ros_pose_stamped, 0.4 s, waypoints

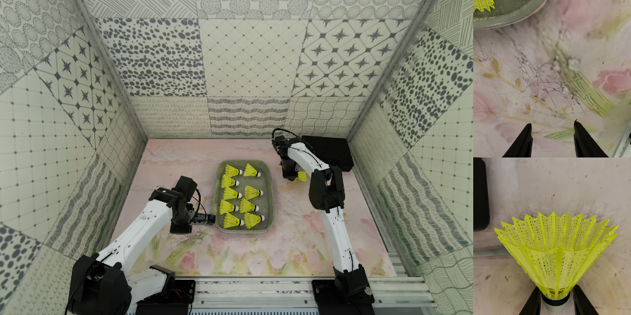R 483 -210 18, 7 -31 -95, -99 8 -10, 32. L 200 248 108, 11 0 -99, -99 1 -11, 41. Camera -106 62 878, 63 0 -77, 0 -100 0
right_pose: {position: {x: 0.4827, y: -0.2105, z: 0.0180}, orientation: {x: 0.663, y: -0.731, z: 0.140, w: 0.080}}
right_gripper: {position: 0.0325}
left_pose: {position: {x: 0.1995, y: 0.2478, z: 0.1080}, orientation: {x: -0.704, y: 0.709, z: -0.036, w: 0.038}}
left_gripper: {position: 0.0407}

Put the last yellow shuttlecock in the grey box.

right_pose: {position: {x: 0.4824, y: -0.2114, z: 0.0162}, orientation: {x: 0.661, y: -0.733, z: 0.139, w: 0.080}}
right_gripper: {position: 0.0271}
left_pose: {position: {x: 0.1995, y: 0.2477, z: 0.1080}, orientation: {x: -0.704, y: 0.708, z: -0.036, w: 0.038}}
left_gripper: {position: 0.0413}
